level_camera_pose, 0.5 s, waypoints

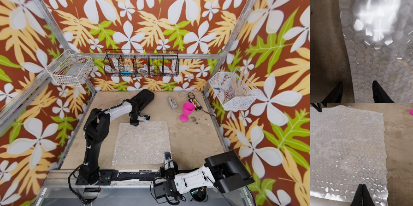R 69 754 145, -15 57 81, 98 0 18, 0. L -153 780 418, 0 100 1, 3 1 -100, 46. Camera 796, 0 78 63, 100 0 0
R517688286485557581598500518000 L462695355500600501503501400046

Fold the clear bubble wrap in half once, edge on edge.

L462696355500600501504501400000
